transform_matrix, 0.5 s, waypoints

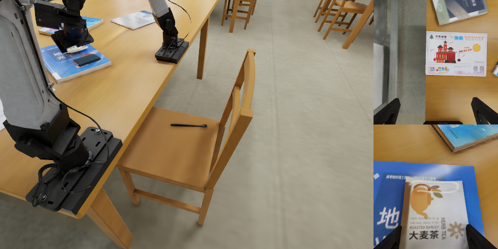R 364 -147 37, 61 -36 -70, -46 -89 6, 82. L 272 358 310, 45 0 -89, 2 -100 1, 95. Camera -289 466 391, 17 -67 -72, -96 -28 3
right matrix: 0.643 -0.461 0.612 0.364 -0.291 -0.885 -0.363 -0.147 0.709 0.055 -0.703 0.037; gripper: 0.082
left matrix: 0.890 0.023 0.455 0.272 0.025 -1.000 0.000 0.358 0.454 0.011 -0.891 0.310; gripper: 0.095

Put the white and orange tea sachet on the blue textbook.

right matrix: 0.596 -0.487 0.639 0.373 -0.315 -0.873 -0.372 -0.147 0.739 0.021 -0.673 0.032; gripper: 0.078
